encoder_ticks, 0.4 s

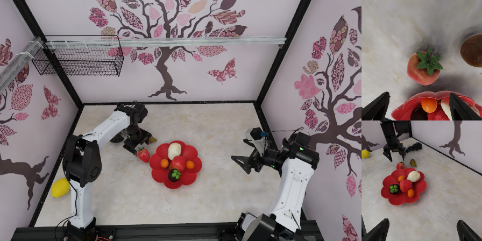R joints -35 64 65 -79 -63 -76, 236 -286 274, 58 68 -44, 75 -66 -2, 92. L joints -24 121 104 -75 7 -77, 361 128 90, -7 -10 -99, 81 -59 0, 78. Camera -126 -54 888, 64 -1 -77, -2 -100 0
1648,2781,2790,1152,1326,1184,92,1781,3425,3234,1199,2132,1172,78

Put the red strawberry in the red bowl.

1648,2781,2790,1152,1326,1184,93,1758,3446,3202,1264,2057,954,79
